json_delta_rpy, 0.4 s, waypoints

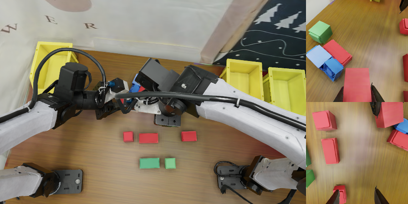R 188 -38 115, 3 17 -98, 100 -8 1, 44. L 244 80 59, 13 -79 -60, -97 -23 9, 31. Camera 49 -2 728, 27 -2 -96, -2 -100 1

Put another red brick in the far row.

{"right": {"position": {"x": 60.9, "y": -22.4, "z": 20.2}, "rotation": {"roll": 14.0, "pitch": -1.7, "yaw": -1.4}, "grip": 0.49}, "left": {"position": {"x": -4.2, "y": 8.2, "z": 33.0}, "rotation": {"roll": 11.4, "pitch": 7.9, "yaw": 14.4}, "grip": 0.00}}
